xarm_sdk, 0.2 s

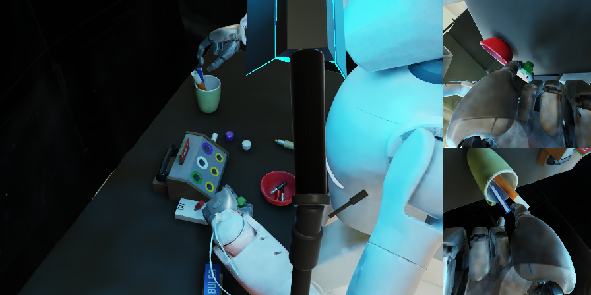R 599 -291 154, 33 50 -80, -80 60 5, 32, tips -43 -80 198, -38 -118 197, -20 -80 96, 0 -81 91, 19 -87 80. L 348 89 44, -19 -62 -76, 95 -30 0, 24, tips -40 84 196, -40 118 197, -19 77 100, 2 78 95, 21 84 84. Camera 150 739 984, 25 -63 -73, -93 -36 0
right.set_servo_cartesian([599.4, -290.6, 154.1, 176.2, 36.5, -129.3])
right.set_gripper_position(287)
right.move_thumb(-43.0, -79.8, 198.2)
right.move_index(-38.3, -117.9, 196.6)
right.move_middle(-19.6, -80.3, 96.3)
right.move_ring(0.3, -80.7, 91.0)
right.move_little(18.6, -86.9, 80.2)
left.set_servo_cartesian([347.9, 88.7, 43.8, 180.0, 40.2, 72.6])
left.set_gripper_position(207)
left.move_thumb(-40.5, 84.0, 196.4)
left.move_index(-39.9, 118.1, 197.3)
left.move_middle(-19.4, 76.8, 99.8)
left.move_ring(2.4, 77.9, 94.8)
left.move_little(20.5, 83.7, 84.0)

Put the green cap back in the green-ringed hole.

right.set_servo_cartesian([594.0, -299.4, 179.1, 176.3, 36.6, -129.3])
right.set_gripper_position(314)
left.set_servo_cartesian([347.9, 88.7, 43.8, 180.1, 40.2, 72.6])
left.set_gripper_position(91)
left.move_thumb(-40.6, 83.8, 196.4)
left.move_index(-39.8, 117.9, 197.2)
left.move_ring(2.4, 78.0, 94.7)
